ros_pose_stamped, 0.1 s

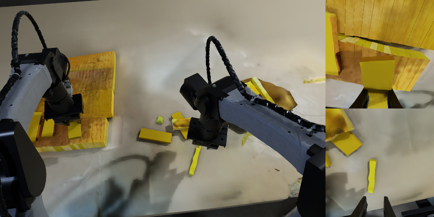R 275 -128 85, -2 -1 -100, -35 -94 2, 26. L 397 254 89, -2 1 -100, 14 -99 -1, 29. Camera 23 22 707, 53 -6 -84, -12 -99 0
right_pose: {position: {x: 0.2749, y: -0.1279, z: 0.0853}, orientation: {x: 0.984, y: -0.179, z: -0.010, w: 0.008}}
right_gripper: {position: 0.0259}
left_pose: {position: {x: 0.3966, y: 0.2539, z: 0.0894}, orientation: {x: -0.998, y: -0.069, z: 0.009, w: 0.004}}
left_gripper: {position: 0.0286}

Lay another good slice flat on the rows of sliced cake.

right_pose: {position: {x: 0.2686, y: -0.1150, z: 0.0718}, orientation: {x: 0.975, y: -0.223, z: -0.003, w: -0.003}}
right_gripper: {position: 0.0266}
left_pose: {position: {x: 0.4114, y: 0.2785, z: 0.0909}, orientation: {x: -1.000, y: -0.003, z: 0.001, w: 0.000}}
left_gripper: {position: 0.0264}
